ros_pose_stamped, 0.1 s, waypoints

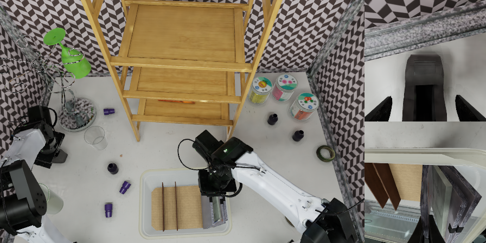R 197 -84 126, -18 17 -97, 2 -98 -18, 7. L 375 479 35, 10 36 -93, 97 -23 1, 82. Camera 15 -3 941, 47 0 -88, -2 -100 -1
right_pose: {position: {x: 0.1974, y: -0.0844, z: 0.1261}, orientation: {x: -0.992, y: -0.018, z: 0.090, w: 0.088}}
right_gripper: {position: 0.0068}
left_pose: {position: {x: 0.3752, y: 0.4791, z: 0.0354}, orientation: {x: -0.770, y: -0.610, z: -0.152, w: 0.111}}
left_gripper: {position: 0.0820}

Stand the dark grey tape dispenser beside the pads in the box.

right_pose: {position: {x: 0.2012, y: -0.0866, z: 0.1178}, orientation: {x: -0.992, y: -0.027, z: 0.081, w: 0.092}}
right_gripper: {position: 0.0039}
left_pose: {position: {x: 0.3725, y: 0.4703, z: 0.0263}, orientation: {x: -0.774, y: -0.609, z: -0.138, w: 0.103}}
left_gripper: {position: 0.0809}
